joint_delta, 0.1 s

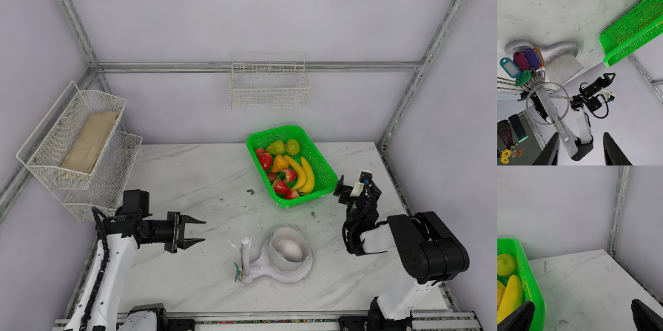R joints 6 100 25 71 23 0, 424 -325 153, 95 -30 -6, -30 -95 3, 92. L joints 6 61 50 -59 58 -78, 213 182 211, 25 -83 -50, 86 -5 51, 40. Camera -127 58 889, 65 -1 -76, -1 -100 0

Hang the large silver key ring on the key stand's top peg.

L500500500499503500501
